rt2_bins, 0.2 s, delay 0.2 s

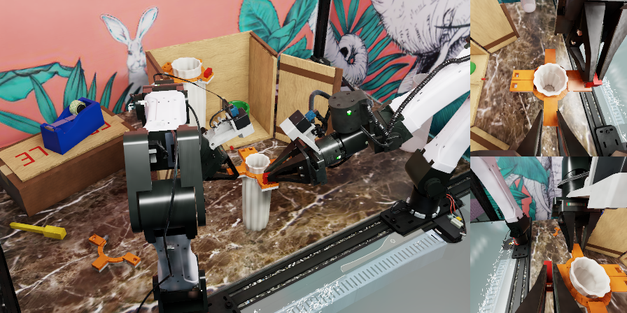R 106 49 184, 17 95 -24, 98 -18 0, 10. L 174 105 169, -12 -67 -73, -99 17 2, 20. Camera -474 480 797, 67 -40 -62, -51 -86 0

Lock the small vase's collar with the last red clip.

0 127 129 130 128 128 128 255 129 129 128 128 128 128 236
